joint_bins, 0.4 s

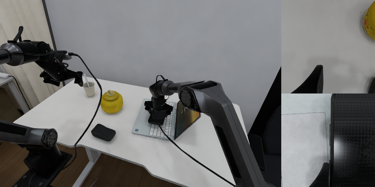R joints 41 140 -104 -19 43 52, 427 8 54, 34 2 -94, 2 -100 -1, 80. L joints 15 59 -43 3 45 -3, 253 382 269, 50 15 -85, 29 -96 1, 99. Camera -189 -102 620, 77 27 -58, 33 -95 0

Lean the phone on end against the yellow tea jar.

121 129 104 171 154 126 188 128 128 128 128 128 128 255
